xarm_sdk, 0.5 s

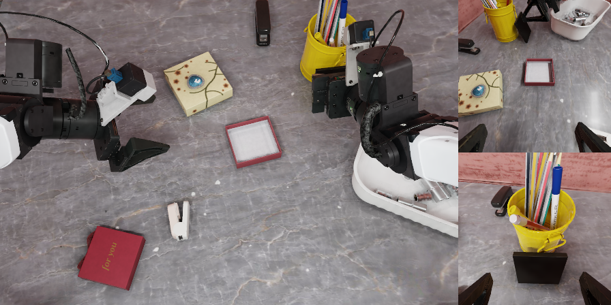R 443 -170 103, 84 12 -53, 15 -99 1, 94. L 330 143 139, 27 -80 -54, -95 -31 -3, 93. Camera -7 10 710, 45 2 -90, 1 -100 -2
right.set_servo_cartesian([443.4, -170.1, 103.1, 178.9, -57.9, 9.7])
right.set_gripper_position(850)
left.set_servo_cartesian([329.5, 143.3, 138.6, -177.3, -57.2, -74.3])
left.set_gripper_position(845)

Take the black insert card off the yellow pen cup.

right.set_servo_cartesian([446.2, -169.2, 104.1, 179.2, -59.2, 9.0])
left.set_servo_cartesian([328.6, 138.2, 148.7, -171.1, -59.5, -80.9])
left.set_gripper_position(849)
